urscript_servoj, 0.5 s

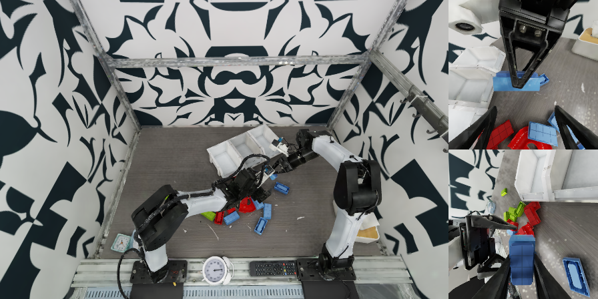R joints 5 114 90 -71 -52 -31, 346 -141 148, -13 78 -61, 49 -48 -73, 31. L joints -54 104 59 12 -1 7, 308 -99 131, 53 -66 -54, -82 -56 -11, 89. Camera -97 63 884, 61 0 -79, -1 -100 -1
servoj([0.0832, 1.9929, 1.5658, -1.2434, -0.9095, -0.5465]) # right
rq_move(169) # right
servoj([-0.9384, 1.8117, 1.0376, 0.2079, -0.0230, 0.1259]) # left
rq_move(10) # left

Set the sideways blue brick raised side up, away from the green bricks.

servoj([-0.0143, 2.0342, 1.6332, -1.3017, -0.6208, -0.8257]) # right
rq_move(200) # right
servoj([-1.0180, 1.9600, 1.2972, -0.0611, -0.1687, -0.0826]) # left
